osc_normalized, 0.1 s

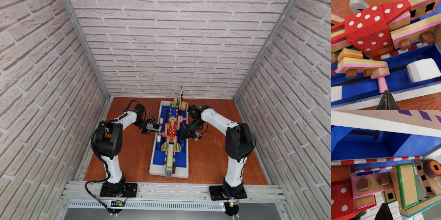R 264 -46 134, -38 61 -69, -92 -29 25, 0. L 335 111 96, -6 -73 -68, -93 29 -23, 0. Camera -118 50 890, 63 1 -78, 2 -100 1

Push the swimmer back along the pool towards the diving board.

[-0.006, 0.014, -0.013, 0.000, 0.000, 0.000, 1.00, 0.000, 0.000, 0.000, 0.000, 0.000, 0.000, 1.00]
